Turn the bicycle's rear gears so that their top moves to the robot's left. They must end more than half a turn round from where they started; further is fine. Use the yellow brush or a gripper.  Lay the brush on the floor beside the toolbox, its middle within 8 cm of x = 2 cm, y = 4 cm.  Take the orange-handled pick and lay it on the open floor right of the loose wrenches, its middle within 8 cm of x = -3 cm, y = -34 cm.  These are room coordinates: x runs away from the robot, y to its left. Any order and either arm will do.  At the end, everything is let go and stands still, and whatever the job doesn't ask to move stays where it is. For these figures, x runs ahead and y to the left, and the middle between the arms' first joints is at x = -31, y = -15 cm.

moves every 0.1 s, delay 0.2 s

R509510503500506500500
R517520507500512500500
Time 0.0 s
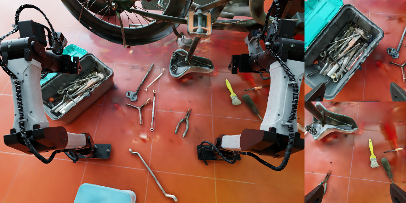C563 R589639356499587549600501501094 L415640359502589545600500495094

R526529510500518500491
R532527513503522499491
R530518513505520498495
R532516514506521497494
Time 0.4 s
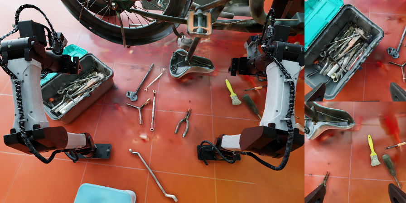C563 R594649357502590544599503489086 L415640359502589545600500495094

R533517515506522496494
R531517513505521496500
R533519514504522497494
R535522515504524497494
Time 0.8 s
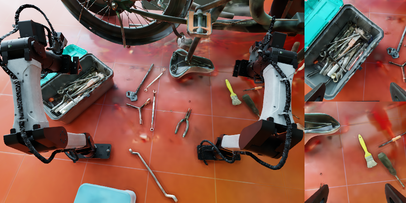C563 R601657360510589543596503472081 L415640359502589545600500495094

R534523514503522497500
R534526514502523497494
R536525515503523497494
R533522513503522497500
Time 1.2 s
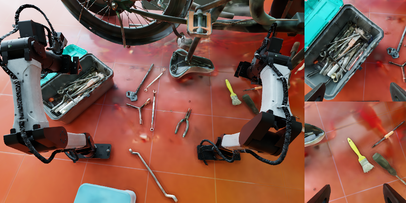C563 R609666363519589541589502455073 L415640359502589545600500495094

R535525512503523497494
R536525513503524496494
R534523511503522496500
R535525511502523496495
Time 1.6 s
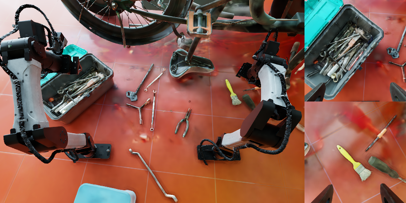C563 R617675367526589537579502438065 L415640359502589545600500495094

R536526510502524496495
R533524509502522496500
R534526509501523496494
R536526509502524496494
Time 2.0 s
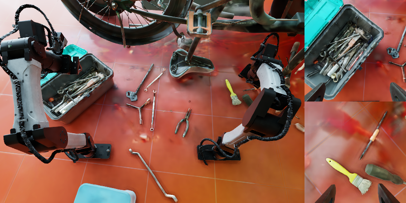C563 R625684370533589531566501425060 L415640359502589545600500495094

R534523508502522496500
R534520509502522496494
R532513511503520495494
R531509512504519495500
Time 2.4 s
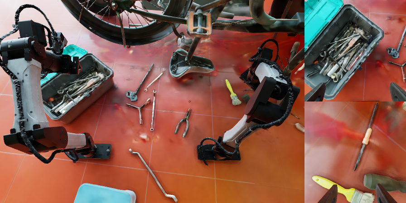C563 R632695372537590522551500414052 L415640359502589545600500495094

R529507510503517495500
R524502506503513495500
R522500505502512495500
R519500504501511495500
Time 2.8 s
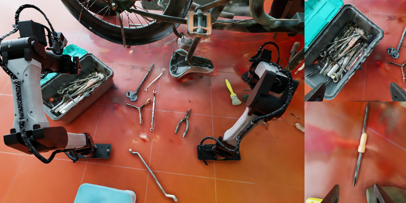C563 R637701374540590518539501408050 L415640359502589545600500495094

R519501505501510495500
R518502503500509495500
R518502502500509496500
R518501503501509496500
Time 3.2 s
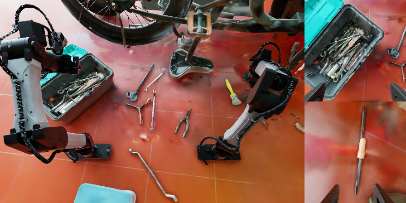C563 R640703375542589516533501406050 L415640359502589545600500495094

R518500503501509495500
R516499501500507495500
R514497501500506496500
R513495501500505496500
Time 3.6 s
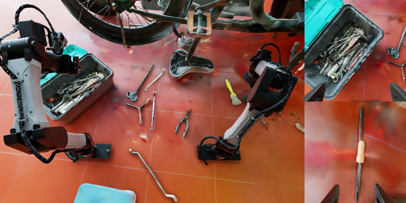C563 R641704376543589514529501404050 L415640359502589545600500495094

R512495501500504496500
R511496500500504496500
R511496499499504496500
R509497499499504497500
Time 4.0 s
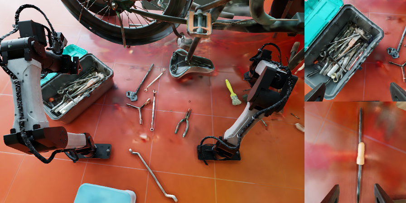C563 R642704376544589514528501404050 L415640359502589545600500495094

R506498499499502498500
R502500498
R500501497
R499501498
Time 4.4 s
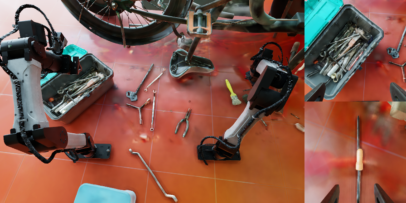C563 R645703377547587513525501403050 L415640359502589545600500495094

R499501498
R499501498
R499501498
R498501498
R498501499
R498501499
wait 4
